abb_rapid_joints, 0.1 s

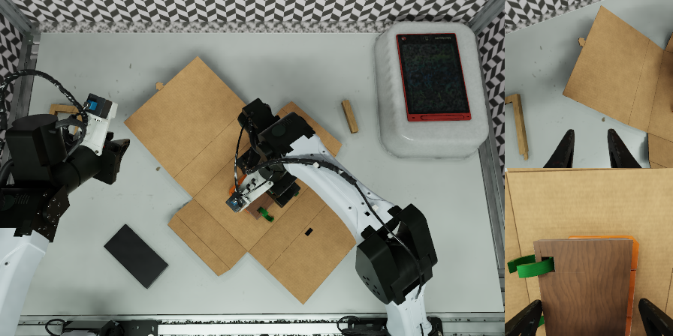R joints 36 128 107 -69 -13 -99, 321 -22 45, -16 18 -97, 71 71 1, 91. L joints -1 80 64 -33 14 18, 380 256 186, 62 -26 -74, -40 -92 -1, 30. Camera 155 7 851, 25 -1 -97, -1 -100 1
T_ROB_R: MoveAbsJ [35.9,128.3,106.7,-69.3,-13.2,-99.4], vmax, fine, tool0;
T_ROB_R: g_MoveTo 91.0;
T_ROB_L: MoveAbsJ [-0.7,79.5,64.3,-33.1,13.6,17.7], vmax, fine, tool0;
T_ROB_L: g_MoveTo 30.1;

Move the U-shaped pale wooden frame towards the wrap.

T_ROB_R: MoveAbsJ [34.6,128.0,112.6,-76.8,-13.2,-100.7], vmax, fine, tool0;
T_ROB_R: g_MoveTo 91.6;
T_ROB_L: MoveAbsJ [2.3,85.5,70.2,-39.4,12.0,19.9], vmax, fine, tool0;
T_ROB_L: g_MoveTo 42.8;
